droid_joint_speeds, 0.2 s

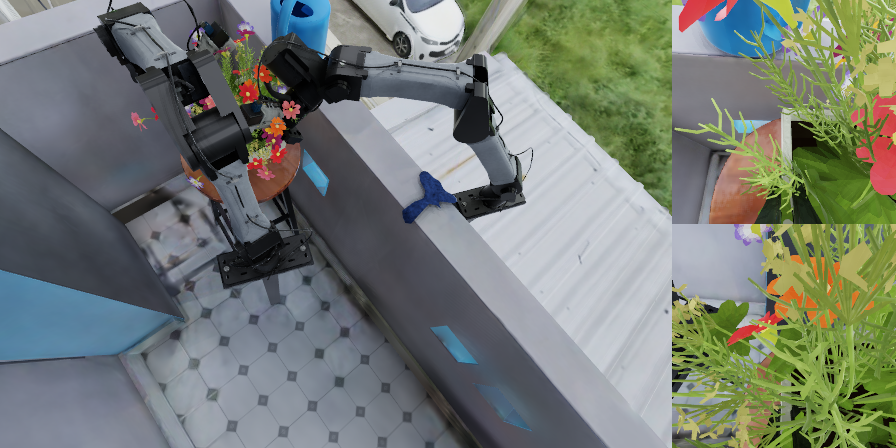R joints 63 137 129 -40 -29 -38, 200 277 164, -17 75 -64, 94 33 13, 8. L joints 19 108 88 -78 51 91, 354 294 165, 18 -76 -63, -94 -32 12, 8. Camera -194 317 777, 28 -23 -93, -31 -94 14

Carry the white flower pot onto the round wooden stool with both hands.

[-0.01, 0.25, 0.38, -0.14, 0.03, 0.02, 1.00, 0.05, 0.18, 0.14, -0.07, 0.00, 0.12, 1.00]
